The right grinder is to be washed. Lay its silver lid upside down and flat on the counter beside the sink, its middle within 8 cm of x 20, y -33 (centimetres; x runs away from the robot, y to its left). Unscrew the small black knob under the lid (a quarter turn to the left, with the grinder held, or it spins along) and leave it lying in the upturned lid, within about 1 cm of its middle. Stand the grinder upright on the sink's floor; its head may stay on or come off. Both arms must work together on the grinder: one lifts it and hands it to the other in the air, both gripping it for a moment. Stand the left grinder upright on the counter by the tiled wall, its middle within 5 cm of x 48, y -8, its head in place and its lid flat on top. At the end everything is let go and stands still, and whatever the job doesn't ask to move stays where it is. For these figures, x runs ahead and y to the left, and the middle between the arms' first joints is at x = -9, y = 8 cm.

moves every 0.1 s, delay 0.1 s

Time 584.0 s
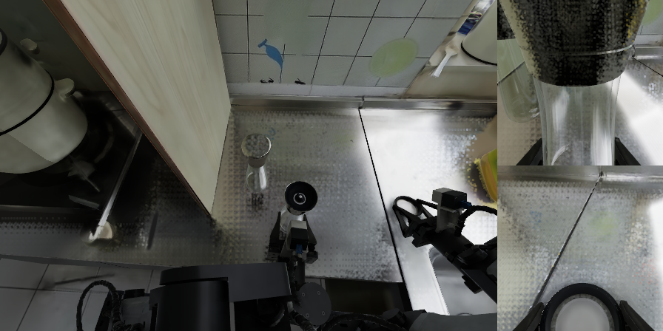C560 R597637300477541588597503524065 L520626291511506599599501489055

R505504499498502498500
R503501500
hold
hold
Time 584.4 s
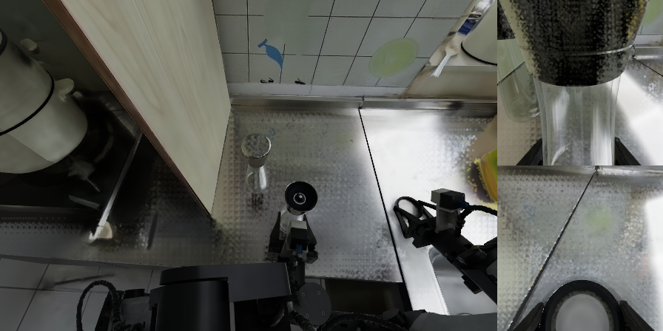C560 R598638300480543588597500523065 L520626291511506599599501489055

R500500500500501501517
R501500500500501501517
R499501499500500501510
R497501500
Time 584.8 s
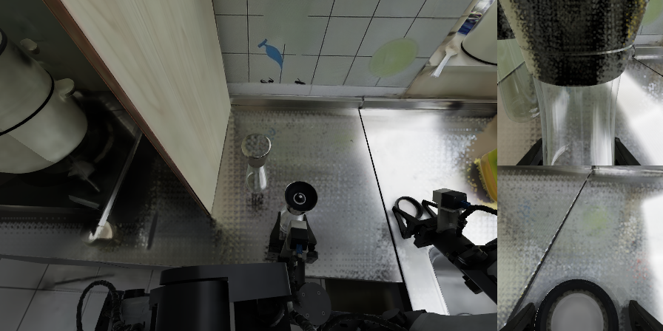C560 R599638300481543588598500521081 L520626291511506599599501489055

R497501500
R497501500
R498488496
R499475493
R489458494496498499500
R481443499495495495500
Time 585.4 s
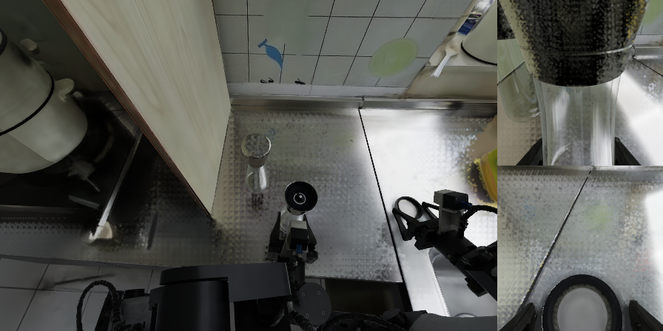C560 R598636298481546587598503520081 L520626291511506599599501489055

R467442506491492492495
R454451510486489492495
R445463506481490494495
R445467500479492494495
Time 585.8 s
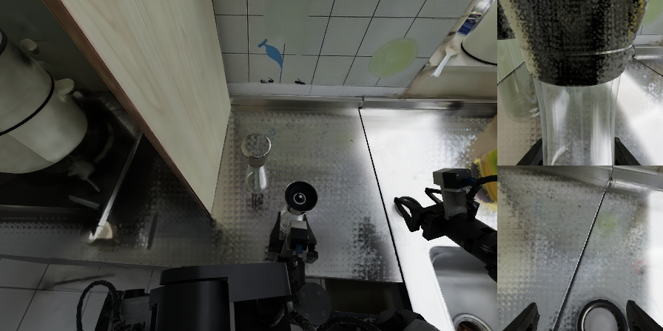C560 R591621300480554582596495527077 L520626291511506599599501489055

R447466494479495493495
R449464491479496492495
R450462487479496492495
R452461484479497492495
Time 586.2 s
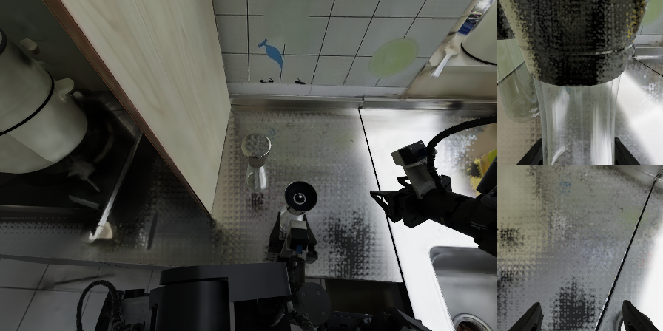C560 R569610301475574563589493544069 L520626291511505599599501489055

R452461480480498491495
R452461477481498490495
R458465478483499491495
R464471481484501492495
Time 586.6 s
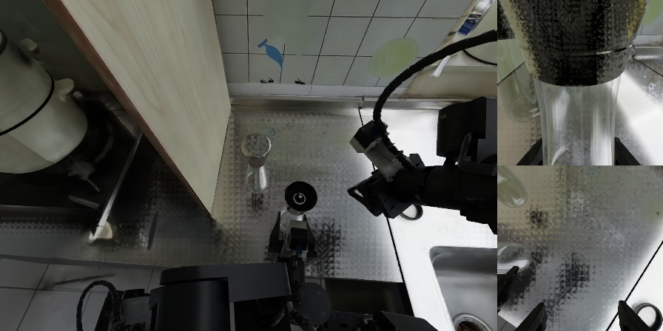C560 R551598297479588543582492556062 L520626291511505599599501489055

R470478484486502493495
R467482486487502494495
R465482488488501495495
R465482490490501496495
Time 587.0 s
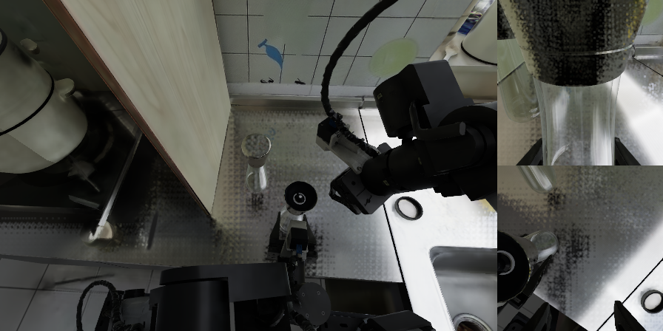C560 R539593293487596525578494562055 L520626291511505599599501489055

R477485493494503498495
R481488493496504499495
R482490494497503500495
R478490496497502500495
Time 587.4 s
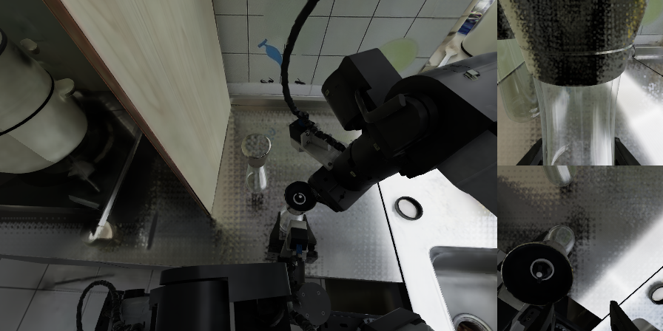C560 R531591290493599514577496563048 L520626291511505599599501489055

R478491498498502501495
R482490499499502502495
R485490499500502502495
R486489499501502503495
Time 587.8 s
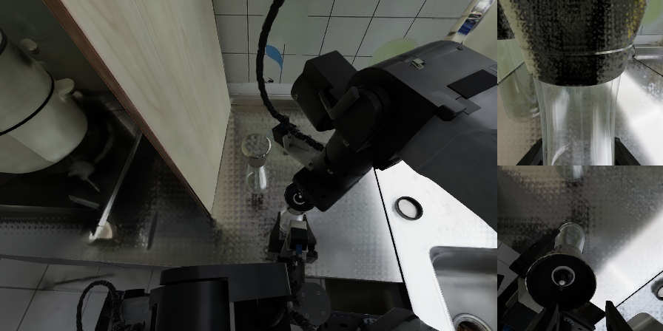C560 R526592289497600508577497564041 L520626291511505599599501489055

R485490499501501503495
R485490500501501503495
R485491500501501503495
R488491501502501504495
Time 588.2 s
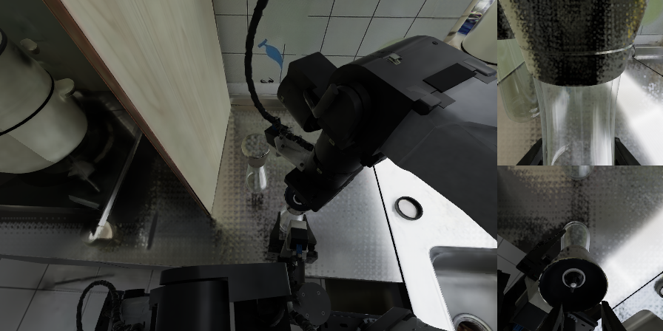C560 R523592289498600505576498564033 L520626291511505599599501489055

R491490501503501504495
R493490502503502504495
R492489502503501505495
R492490502503501505495
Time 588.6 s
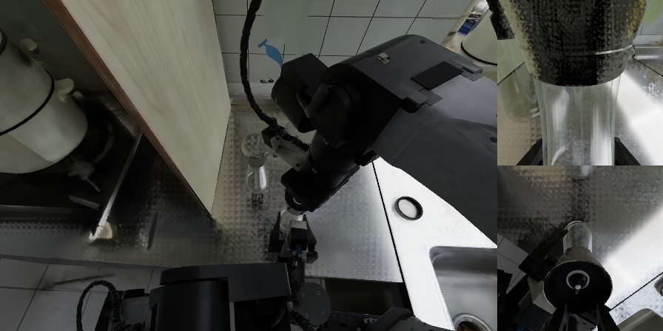C560 R522592288499600504577498564027 L520626291511505599599501489055

R492490502504501505495
R493492502503501504500
R495493501503500504500
R496494501502500503500
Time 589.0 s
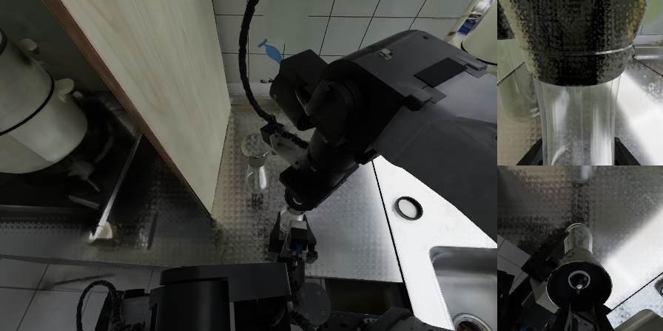C560 R521591289498600506577498564021 L520626291511505599599501489055

R497496500502500503500
R498496500
R499497500
hold
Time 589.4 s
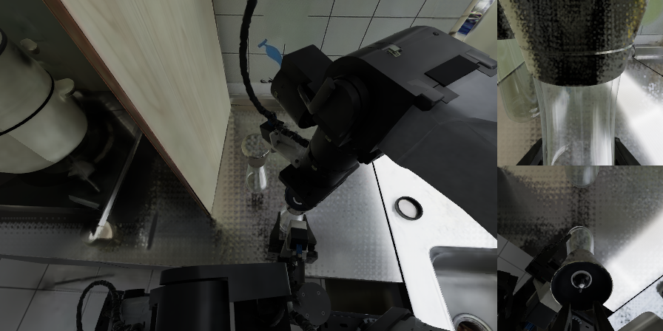C560 R521589289496600507577499563021 L520626291511505599599501489055

hold
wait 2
R500510502496507498500
R499518504493514497500
R499524504493514496500
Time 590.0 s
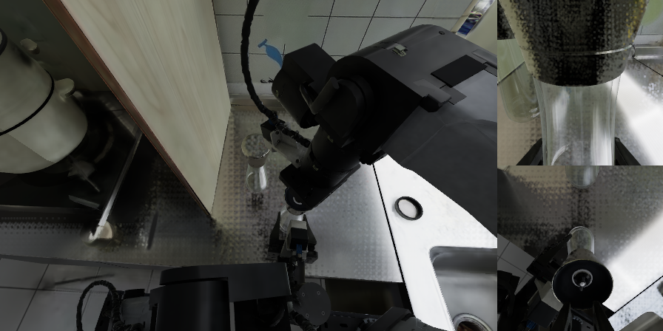C560 R521589289496600507579499561021 L520626291511505599599501489055

R499527503494512496500
R501523501496508497500
R502519500496505497500
R502514500497503498500
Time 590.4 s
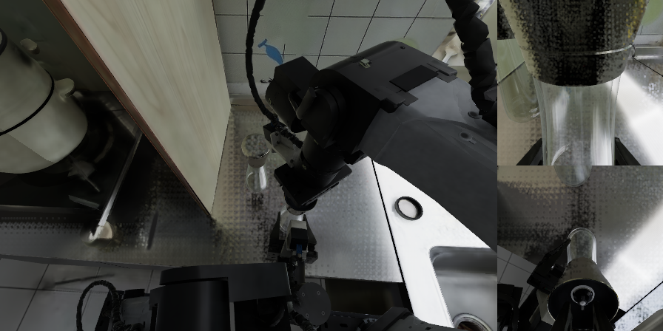C560 R520594290497600504585500553021 L520626291511505599599501489055

R502512500497502498500
R502512499496501497500
R503511499496501497500
R503511498496501497495
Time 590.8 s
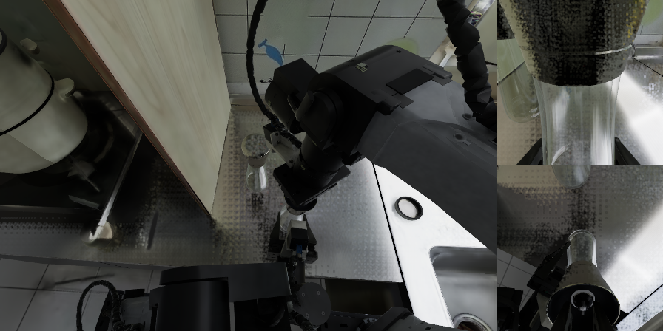C560 R520595290497600505586500552021 L520626291511505599599501489055

R503511498496501497495
R503509498497501497492
R502506499498501498493
R501504499499500499494
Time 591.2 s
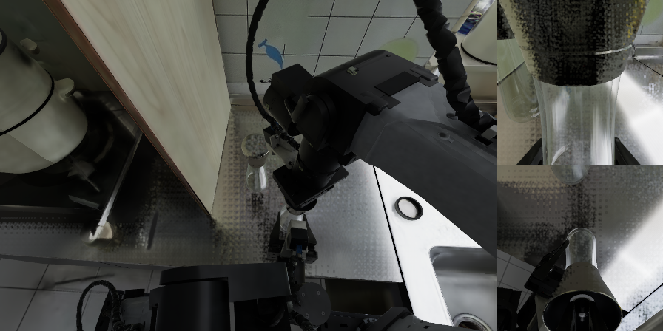C560 R520597290499600503586500551013 L520626291511505599599500489055

R501504499499500499495
R501504499499500499495
R501504499499500499495
R501504499499478498506
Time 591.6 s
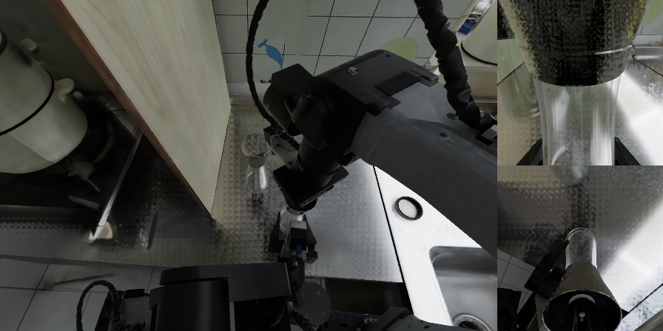C560 R520597290499600503586500551012 L520626291511505599599500489055

R501504499500457498500
R501504499500438497500
R501504499500428497500
R502504499500423496500
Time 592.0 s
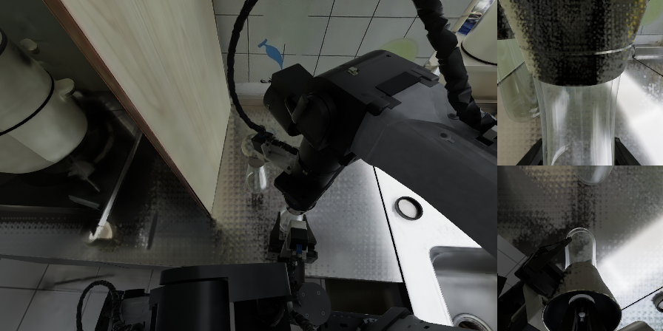C560 R520597290498600503563499577012 L520626291511505599599500489055

R502504500501421496500
R502504500501419496500
R502504501501419496500
R502504501501418496500
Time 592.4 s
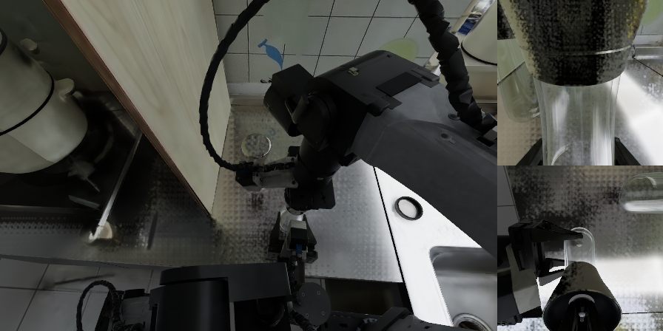C560 R520597290497600502496498600012 L520626291511505599599500489055

R502504502502418496500
R502505502501440496500
R501505503501461497500
R501500503500479497500
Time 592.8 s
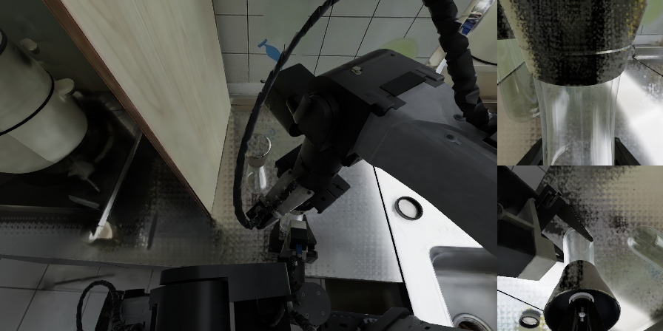C560 R520596289497600502436496576012 L520626291511505599599500489055

R501495504500488498500
R501484504504493500500
R501472504508495502500
R500473504508496503500
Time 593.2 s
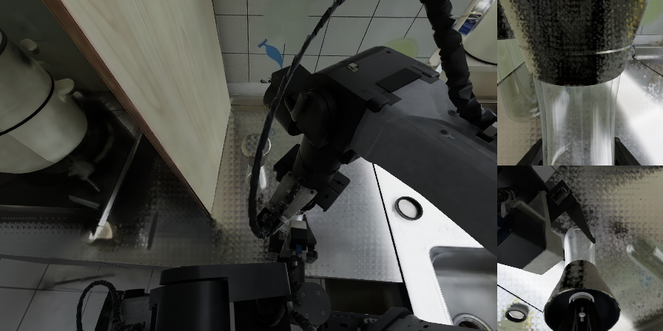C560 R520596289498600501427498569012 L520626291511505599599501489055

R500475504508497503500
R501480502507497502500
R502483501505497502500
R502483501505497502500
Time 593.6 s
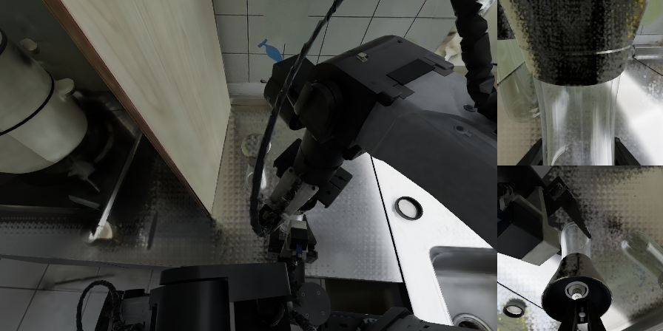C560 R520593290497600504427496568012 L520626291511505599599501489055

R501483500505497502500
R501485499504497502500
R502491497
R502497498
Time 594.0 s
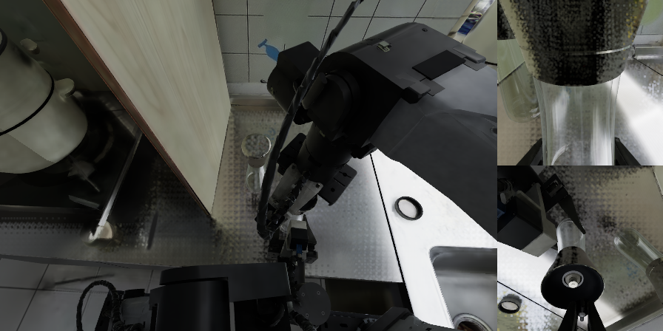C560 R520589291495600509425491566012 L520626291511505599599501489055

R501501499
hold
hold
R499502501
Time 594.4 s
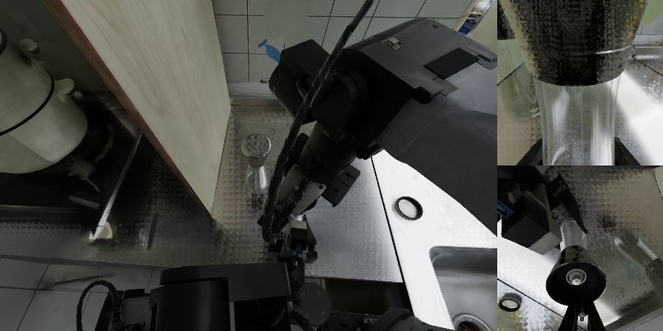C560 R520589290495600508425491565012 L520626291511505599599501489055

R499502501
R499502501
R499502501
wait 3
R511502502500506500509
R523501503500511500500
R536502504500516500500
R544502502501518500500
R540500499501517500500
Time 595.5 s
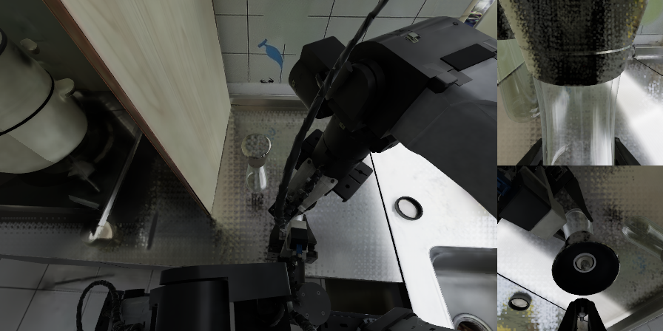C560 R526590292496600507430492571012 L520626291511505599599501489055

R540499499502517501500
R540500500501517501500
R538501499501516500500
R538501500501516500500
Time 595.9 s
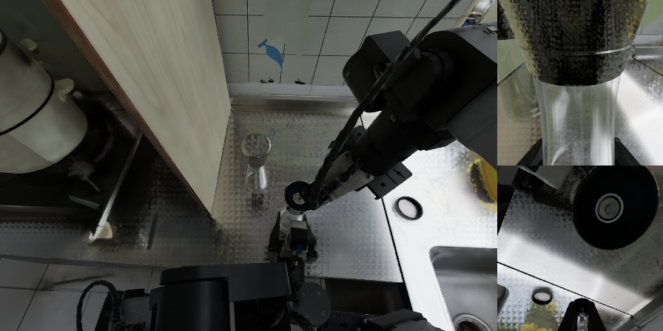C560 R542590294498600509449492585012 L520626291511505599599501489055

R539502499501516500500
R537502499501516501500
R537506499501515501500
R537510500501515501500
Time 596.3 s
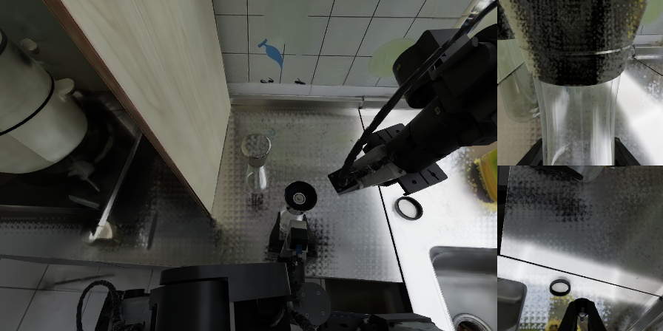C560 R555590295500600509467492594012 L520626291511505599599501489055

R533512500501514501500
R532517501501514501500
R531522503501514501500
R531525503501514501500
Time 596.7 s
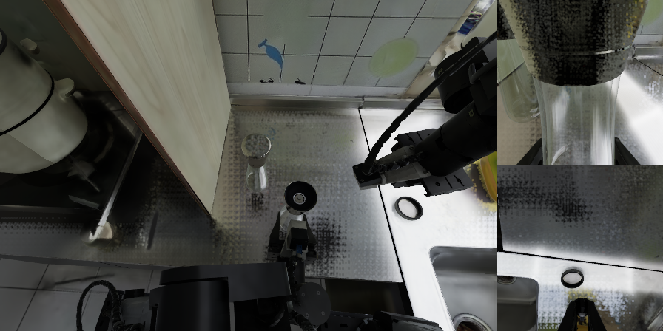C560 R567594295502600509484491598012 L520626291511505599599501489055

R530529505501514501500
R528533506502515501500
R529536506502515500500
R520527506502512500500
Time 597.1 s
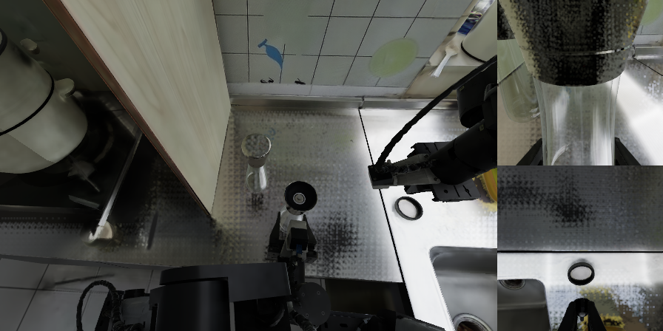C560 R577602295503600508500492600012 L520626291511505599599501489055

R521527507502512500500
R523530506502513500500
R528537504501516500500
R520531503501513500500
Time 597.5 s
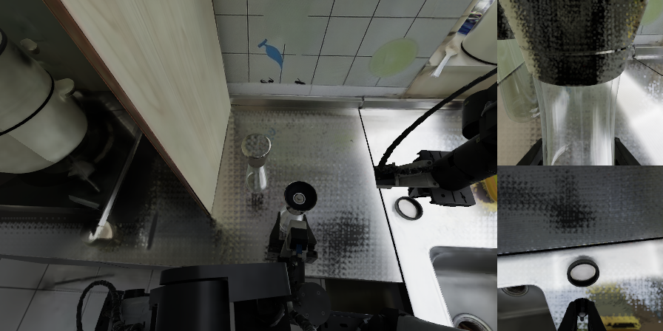C560 R584611296504600508512492599012 L520626291511505599599501489055

R521529505502513500500
R522529505503513499500
R524532503502514500500
R521530502501513500500
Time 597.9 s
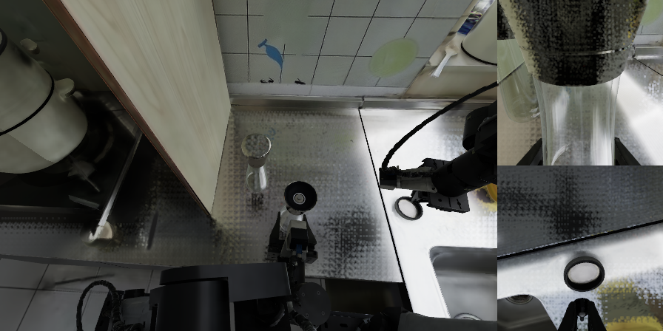C560 R590619297504600508523491597012 L520626291511505599599501489055

R515526503501510500500
R510522502502507499500
R506520500501505499500
R505518499500505500500
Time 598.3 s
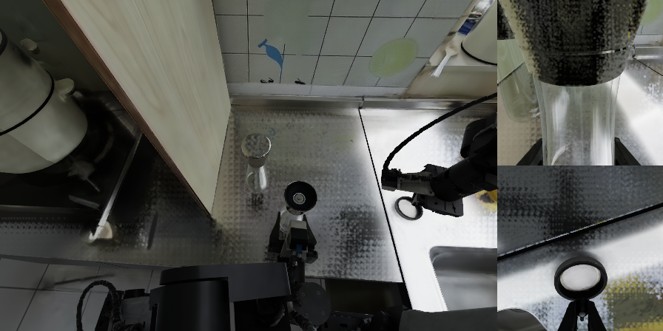C560 R596627298505600508532491594012 L520626291511505599599501489055

R505515499500504500500
R504515497500504500500
R503514496500504500500
R502514496499504500500
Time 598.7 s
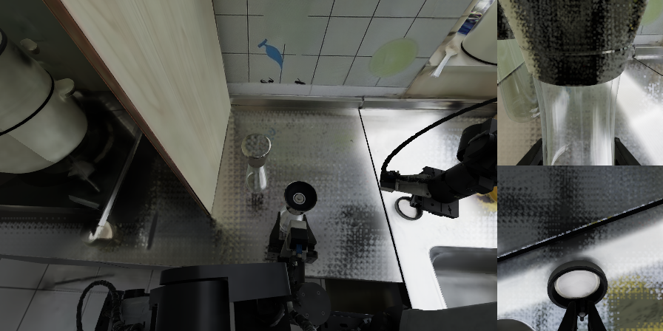C560 R597630299506599509534490593012 L520626291511505599599501489055

R502514496499504500500
R501511496499503500500
R500509495499503501500
R500506495
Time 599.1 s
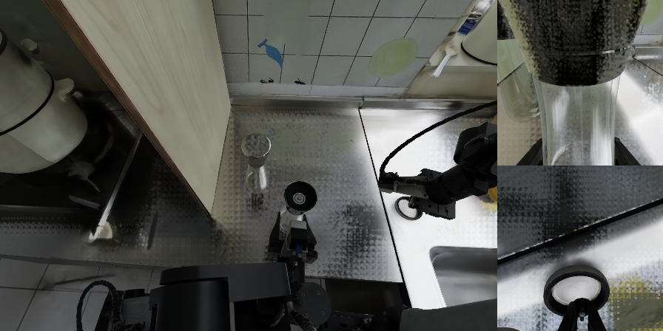C560 R598633299506599509535489593012 L520626291511505599599501489055

R500506495
R499506495
R499506495
R499505495
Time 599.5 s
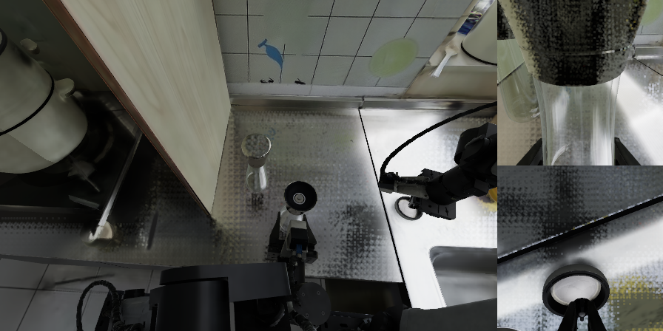C560 R598633299506599509536490593012 L520626291511505599599501489055

R499504497
R499502499
hold
hold
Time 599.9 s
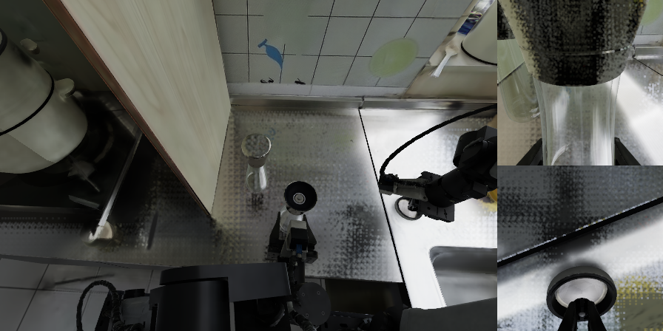C560 R598634298506600508538491592012 L520626291511505599599501489055

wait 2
R498502502
R497505503
R497506503
R498506502
R498504503
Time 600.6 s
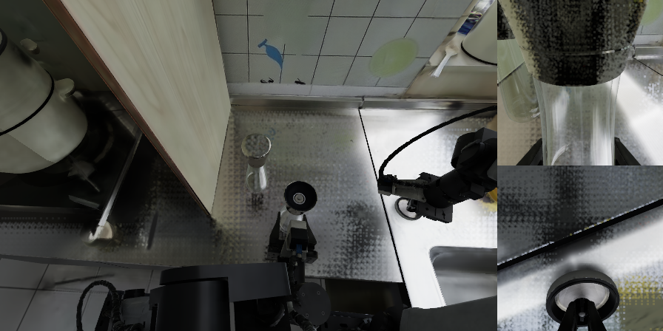C560 R598636298505600507539491592012 L520626291511505599599501489055

R499502503
R498501503501499499514
R498500502500499500513
R498500502500499500507
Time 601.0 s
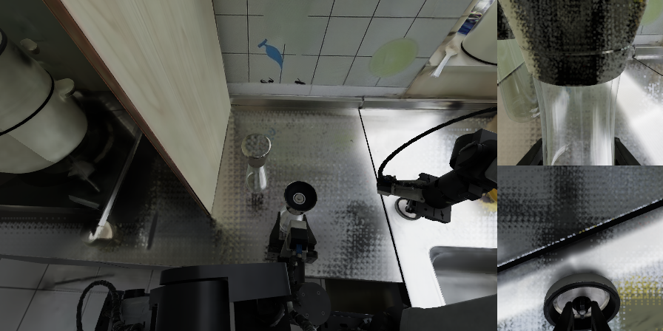C560 R598637298506600508539491592021 L520626291511505599599501489055

R498499502
R498499502
R499499502
R499485501 L500491500
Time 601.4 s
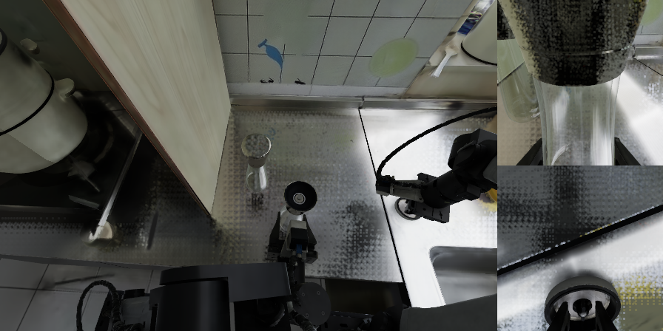C560 R598637298506600508538491592024 L520626291511505599599501489055

R499472500501501501500 L500482500
R492463497505504508505 L507470502500506500490
R485459495509507513505 L514461503500511498490
R478461491512509518508 L526461505500518494490
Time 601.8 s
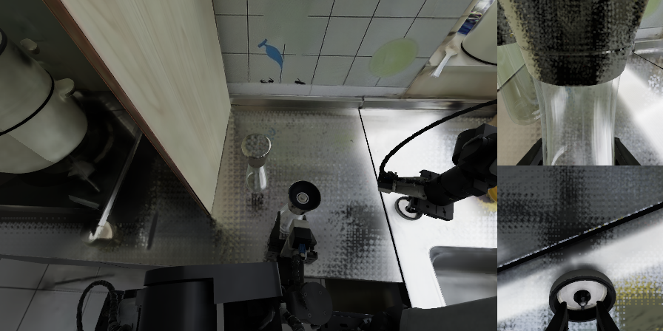C560 R596632298502600508540492591028 L520625291514508599599509486055

R476465489512510521506 L534464508500522490490
R473469489513511523508 L539471507501526489490
R470471489513510525506 L541471506501528488490
R468472488513510525508 L545466504501529485490
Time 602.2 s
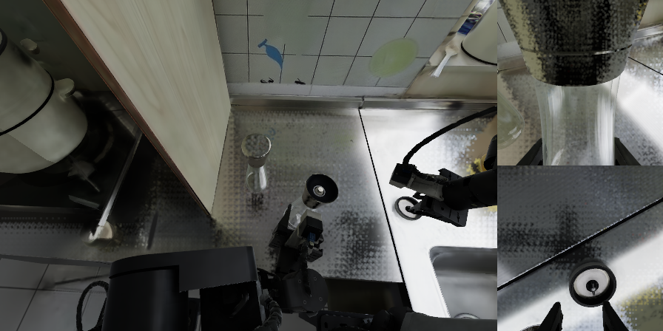C560 R592623295486597520551489586038 L527624294532514594593514466055

R468472489513510526505 L546463503502530483490
R467471489513510526508 L548459503502531481490
R468470490514511525506 L550458502502532482490
R467469491514509526509 L551457501503532483490
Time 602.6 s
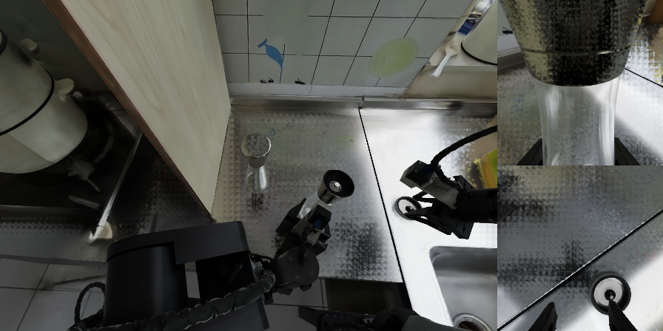C560 R585617291468589533562493578048 L536626296555519581581510443055

R467467492515508526506 L551456500503533483490
R468468496515503525510 L549456499504531483490
R470470498515500522508 L544456498505528483490
R474471500514497518500 L538456497506524484490
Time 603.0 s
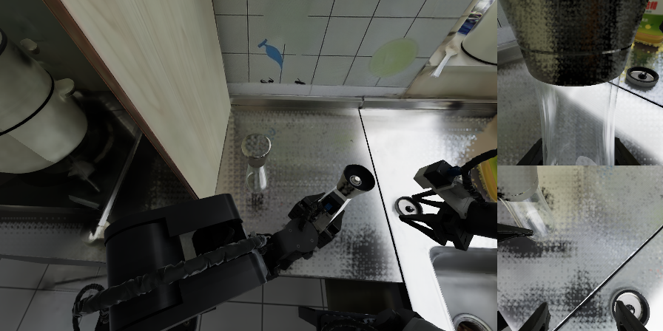C560 R578610289453576545569500573060 L547626298575522563563504423055

R480477500511497513500 L529455496506518484490
R483480500510496511507 L526455497506515484490
R486482501509496509507 L523455500507513484490
R488482501509496509500 L523455502507512484490
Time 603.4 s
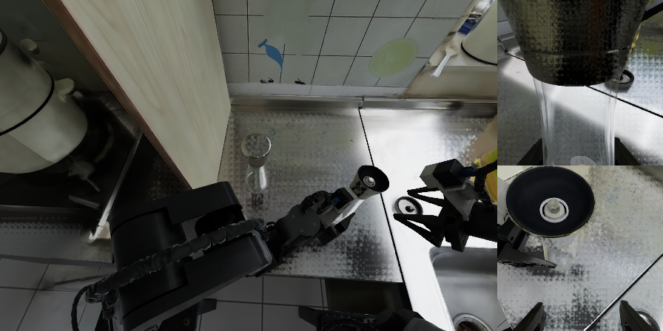C560 R574606289444567549567501575066 L553626297584523550551501414055

R490483502508496508500 L521455504507511484490
R492482502509497507500 L520455503507510484490
R492481503509497507500 L520454503508510484490
R493482503508497506500 L519454503508509484490
